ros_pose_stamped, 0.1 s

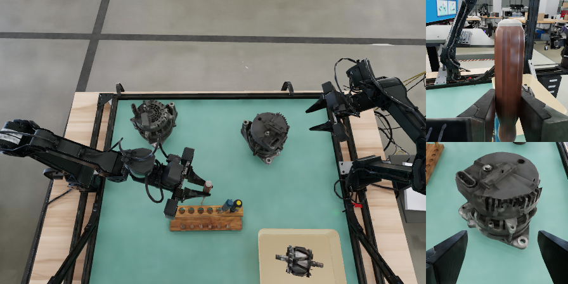R 157 -284 205, -5 80 -60, 100 6 0, 59. L -91 43 274, -25 -96 -13, -97 24 4, 18. Camera -296 17 1026, 42 1 -91, 0 -100 -1
right_pose: {position: {x: 0.1573, y: -0.2842, z: 0.2053}, orientation: {x: -0.612, y: -0.652, z: -0.307, w: 0.326}}
right_gripper: {position: 0.0586}
left_pose: {position: {x: -0.0909, y: 0.0434, z: 0.2742}, orientation: {x: 0.472, y: -0.584, z: 0.395, w: 0.529}}
left_gripper: {position: 0.0180}

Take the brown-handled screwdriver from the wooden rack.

right_pose: {position: {x: 0.1581, y: -0.2841, z: 0.2081}, orientation: {x: -0.607, y: -0.652, z: -0.309, w: 0.332}}
right_gripper: {position: 0.0578}
left_pose: {position: {x: -0.0868, y: 0.0434, z: 0.2789}, orientation: {x: 0.469, y: -0.585, z: 0.395, w: 0.531}}
left_gripper: {position: 0.0000}
